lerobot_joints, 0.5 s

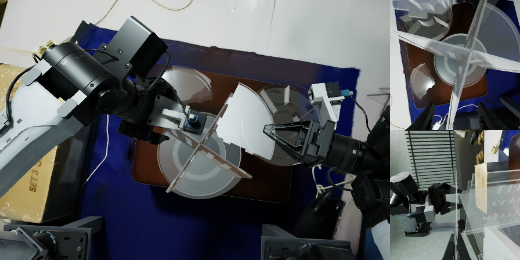R joints -4 65 37 -11 -73 54, 262 -168 336, 30 94 -18, -9 -16 -98, 3. L joints -37 108 101 -72 22 67, 276 19 292, -8 -41 -91, -96 27 -4, 54. Camera 174 -38 835, 16 1 -99, 5 -100 0
{"right_j1.pos": -4.1, "right_j2.pos": 65.2, "right_j3.pos": 37.4, "right_j4.pos": -11.2, "right_j5.pos": -73.0, "right_j6.pos": 54.4, "right_grip.pos": 4, "left_j1.pos": -37.3, "left_j2.pos": 107.8, "left_j3.pos": 101.2, "left_j4.pos": -72.0, "left_j5.pos": 22.4, "left_j6.pos": 66.5, "left_grip.pos": 57}

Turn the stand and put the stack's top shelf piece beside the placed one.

{"right_j1.pos": -4.1, "right_j2.pos": 65.2, "right_j3.pos": 37.4, "right_j4.pos": -11.2, "right_j5.pos": -73.0, "right_j6.pos": 54.4, "right_grip.pos": 0, "left_j1.pos": -30.5, "left_j2.pos": 109.1, "left_j3.pos": 101.4, "left_j4.pos": -76.8, "left_j5.pos": 24.2, "left_j6.pos": 74.4, "left_grip.pos": 100}
